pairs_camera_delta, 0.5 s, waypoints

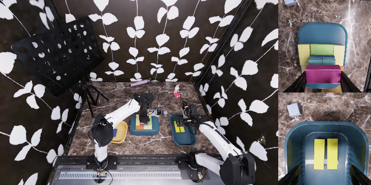R 327 229 852, -4 30 95, 100 2 4, 85. L 49 190 821, 21 60 77, 1 79 -62, 61. Camera 899, 2 -62 -78

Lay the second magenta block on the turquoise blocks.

R: position x=+0 y=+0 z=+0 | L: position x=+1 y=-2 z=+4 rotation rx=+0.9 ry=-0.2 rz=-0.1 grip=-10
